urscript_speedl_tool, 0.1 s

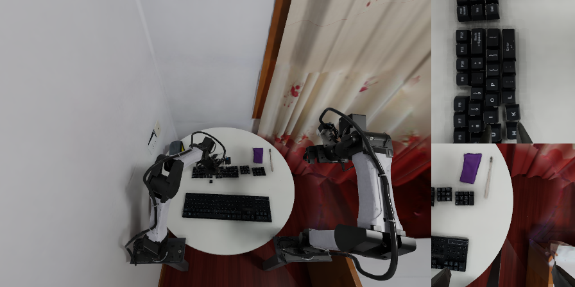R 396 564 405, -3 89 46, 100 1 4, 92. L 2 837 508, 50 86 2, 1 2 -100, 21. Camera 883, -1 76 65, 100 2 0

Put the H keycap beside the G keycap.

speedl(in_tool([0.000, 0.000, 0.000, 0.00, 0.00, 0.00]), a=5) # right
rq_move(0) # right
speedl(in_tool([0.000, 0.000, 0.000, 0.00, 0.00, 0.00]), a=5) # left
rq_move(198) # left
